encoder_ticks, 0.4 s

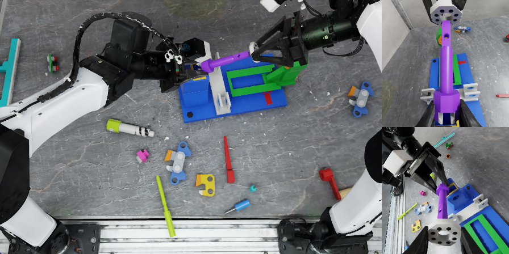R joints 4 108 100 -75 -56 -53, 365 -143 232, 0 84 -55, 87 -28 -42, 39. L joints -30 102 66 -1 40 40, 360 -24 170, 22 -87 -45, -97 -13 -21, 29. Camera 3 6 815, 32 -1 -95, -1 -100 1
2092,3282,3180,1199,1406,1444,39,1708,3210,2797,2032,2498,2503,29

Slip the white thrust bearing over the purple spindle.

2092,3290,3197,1187,1388,1438,0,1709,3206,2797,2029,2497,2504,0
